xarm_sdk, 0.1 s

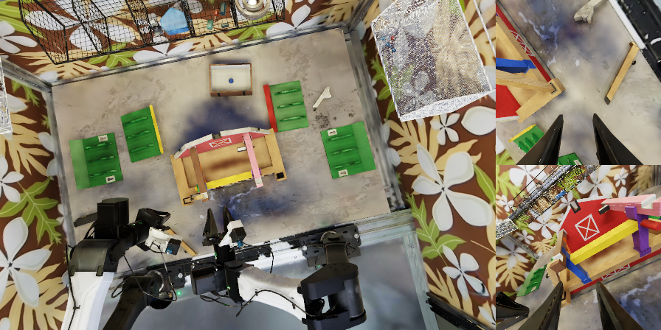R 190 32 148, 98 -1 -17, -10 -84 -53, 44. L 192 199 118, 5 -38 -92, -80 55 -27, 42. Camera 248 -70 867, 8 -2 -100, -21 -98 0
right.set_servo_cartesian([190.4, 32.0, 147.6, -108.1, -56.2, -75.1])
right.set_gripper_position(403)
left.set_servo_cartesian([192.5, 199.3, 117.8, -164.0, -15.9, -128.9])
left.set_gripper_position(384)

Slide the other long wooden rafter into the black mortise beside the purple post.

right.set_servo_cartesian([190.8, -3.5, 155.2, -115.5, -57.3, -70.5])
left.set_servo_cartesian([156.4, 210.4, 99.7, -172.5, -8.1, -134.9])
left.set_gripper_position(391)
